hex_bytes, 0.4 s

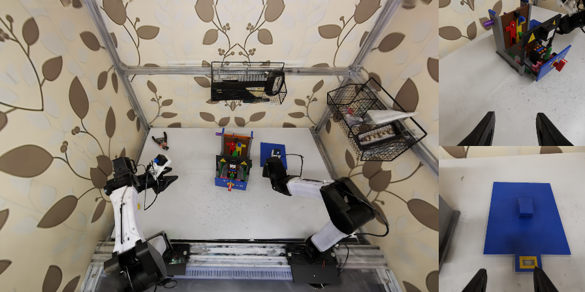R 269 811 522, 13 58 80, 99 0 -16, 45. L -200 650 381, 66 49 57, 64 4 -77, 45. Camera 889, -1 78 63, 100 1 0

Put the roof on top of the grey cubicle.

80B9079D57F78317EC8087F97FF8058067FB804845
